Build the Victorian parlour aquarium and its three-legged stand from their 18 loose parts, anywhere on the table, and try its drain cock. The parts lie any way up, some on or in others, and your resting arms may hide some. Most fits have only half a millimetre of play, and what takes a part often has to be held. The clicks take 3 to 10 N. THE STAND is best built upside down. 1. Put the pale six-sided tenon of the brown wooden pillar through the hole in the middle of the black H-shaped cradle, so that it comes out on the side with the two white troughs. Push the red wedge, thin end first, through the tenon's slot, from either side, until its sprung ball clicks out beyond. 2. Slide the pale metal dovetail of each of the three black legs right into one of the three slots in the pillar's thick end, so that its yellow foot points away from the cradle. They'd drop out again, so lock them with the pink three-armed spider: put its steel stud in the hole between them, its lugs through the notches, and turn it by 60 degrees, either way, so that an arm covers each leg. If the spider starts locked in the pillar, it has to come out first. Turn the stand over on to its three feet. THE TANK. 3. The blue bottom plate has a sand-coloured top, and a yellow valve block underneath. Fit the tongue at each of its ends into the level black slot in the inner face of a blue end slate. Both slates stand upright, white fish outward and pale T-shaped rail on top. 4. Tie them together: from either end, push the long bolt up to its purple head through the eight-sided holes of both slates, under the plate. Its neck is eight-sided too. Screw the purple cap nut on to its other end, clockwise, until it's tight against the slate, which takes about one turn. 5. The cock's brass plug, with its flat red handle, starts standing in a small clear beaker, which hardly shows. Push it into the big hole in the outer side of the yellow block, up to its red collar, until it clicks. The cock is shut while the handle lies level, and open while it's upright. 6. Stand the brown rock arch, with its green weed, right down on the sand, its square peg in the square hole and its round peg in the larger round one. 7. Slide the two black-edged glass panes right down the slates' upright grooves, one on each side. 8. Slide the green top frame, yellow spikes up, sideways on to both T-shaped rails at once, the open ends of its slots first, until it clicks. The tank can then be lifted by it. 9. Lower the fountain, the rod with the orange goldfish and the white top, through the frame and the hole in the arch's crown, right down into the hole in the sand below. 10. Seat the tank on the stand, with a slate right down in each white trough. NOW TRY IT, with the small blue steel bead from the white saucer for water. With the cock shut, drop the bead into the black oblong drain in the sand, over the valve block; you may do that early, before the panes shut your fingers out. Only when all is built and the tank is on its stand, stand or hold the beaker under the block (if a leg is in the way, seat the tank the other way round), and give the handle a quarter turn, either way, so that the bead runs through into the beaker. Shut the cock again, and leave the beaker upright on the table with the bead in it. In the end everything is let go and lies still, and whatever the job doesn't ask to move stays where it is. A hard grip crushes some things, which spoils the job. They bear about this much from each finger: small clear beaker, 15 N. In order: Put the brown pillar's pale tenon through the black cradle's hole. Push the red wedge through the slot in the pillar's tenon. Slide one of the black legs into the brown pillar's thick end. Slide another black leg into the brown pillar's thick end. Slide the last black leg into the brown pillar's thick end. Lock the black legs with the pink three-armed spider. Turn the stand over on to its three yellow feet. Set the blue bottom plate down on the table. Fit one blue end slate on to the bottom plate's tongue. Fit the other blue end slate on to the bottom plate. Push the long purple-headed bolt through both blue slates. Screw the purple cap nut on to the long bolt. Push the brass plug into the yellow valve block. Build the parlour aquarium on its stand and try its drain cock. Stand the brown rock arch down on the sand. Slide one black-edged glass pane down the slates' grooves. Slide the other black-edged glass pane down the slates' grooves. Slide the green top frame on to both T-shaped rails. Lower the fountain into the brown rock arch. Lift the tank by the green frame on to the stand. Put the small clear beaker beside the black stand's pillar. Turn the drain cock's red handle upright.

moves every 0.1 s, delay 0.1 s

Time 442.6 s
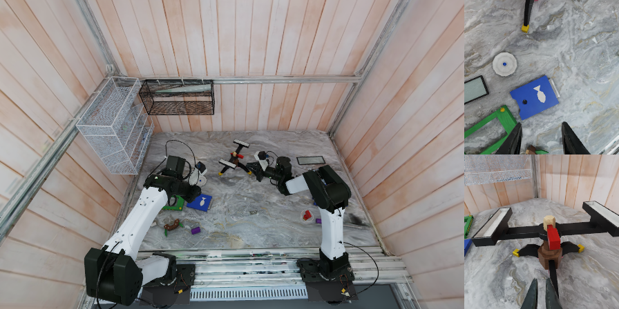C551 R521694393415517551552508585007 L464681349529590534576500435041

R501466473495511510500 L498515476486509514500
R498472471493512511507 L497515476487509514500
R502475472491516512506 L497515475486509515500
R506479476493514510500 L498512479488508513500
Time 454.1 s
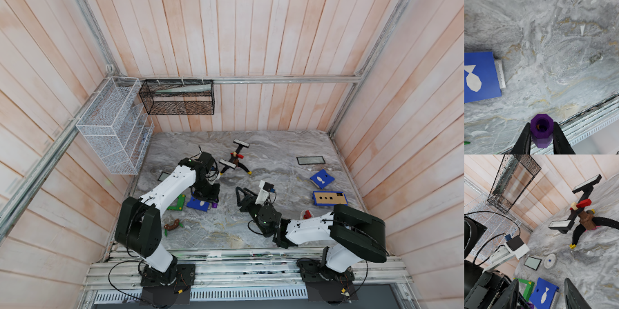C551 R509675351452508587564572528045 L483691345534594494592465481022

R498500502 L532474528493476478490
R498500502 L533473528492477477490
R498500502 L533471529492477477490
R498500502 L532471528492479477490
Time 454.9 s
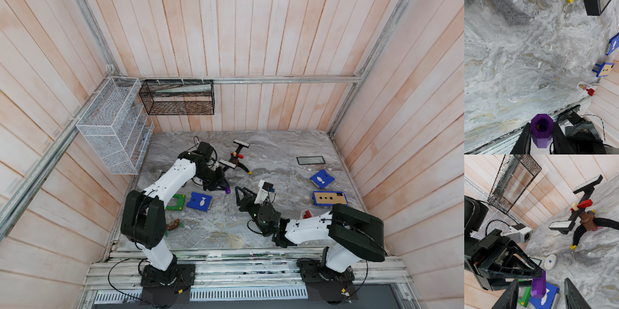C551 R509675352452507588564571529045 L495682358562579501576441527022

L518479515498494487490
L518479515499495487490
L517479515499495488490
L516480515500495488490
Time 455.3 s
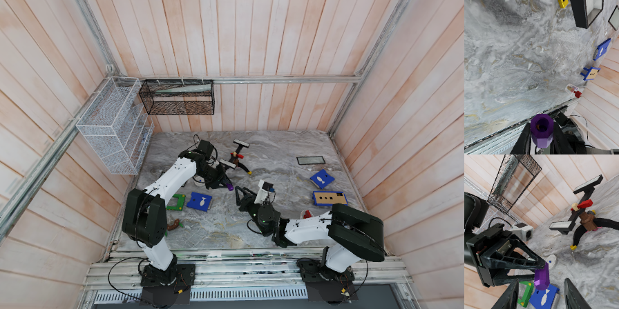C551 R509675352452508588564571529045 L498681360566575502570438534022

L516480515500496488490
L516480514500496488490
L514482512501497490490
L512482511502499491490
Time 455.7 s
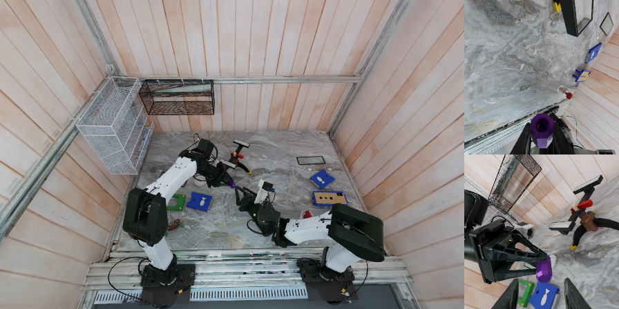C551 R509675352452508588564571529045 L499680362569573503566436539022

L511483509502500492490
L510484508503501492490
L510485507503501493490
L509485507503501493490
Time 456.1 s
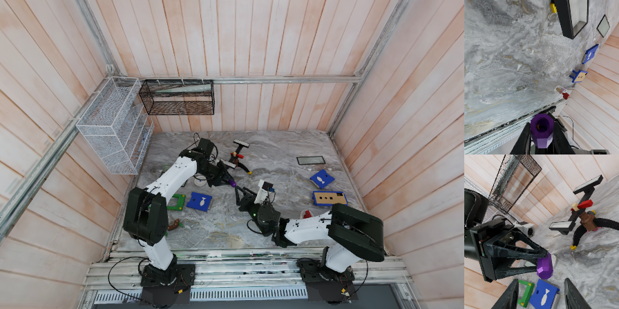C551 R509675352452507588564571529045 L500679362570572503565435541022

L509485507503501493490
L509485507503501493490
L509485507503501493490
L510485507503501494490
L509486507503501494490
L509486507503501494490
L509486507503501494490
L509486507503501494490
L509486507503501494490
L509486506503501494490
L509486507503501494490
L508487506503501494490
L508489505502501495490
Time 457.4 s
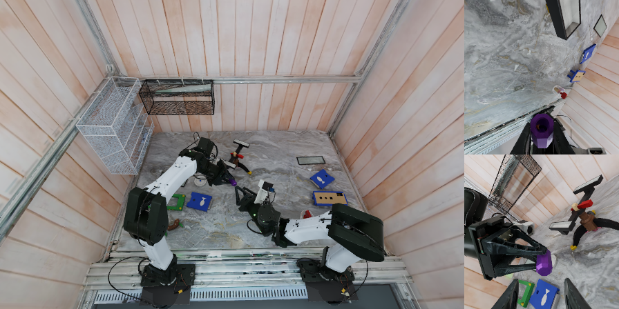C551 R509675352452507588564571529046 L500678363571571504564434540022

L507490504502501495490
L507490504502501495490
L507491504502501495490
L506491504502501496490
L506491504502501496490
L506491504502501496490
L506491504502501496490
L506491504502501496490
L506491504502501496490
L505492503502500496490
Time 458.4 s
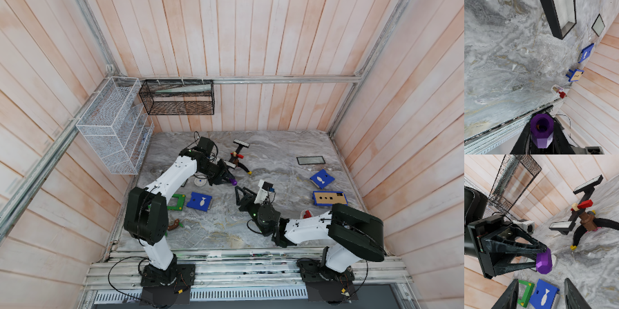C551 R509675352452507588564571529046 L501677363572570504563433540022

L504494502502500497490
L503497501
L502498500
L501499499
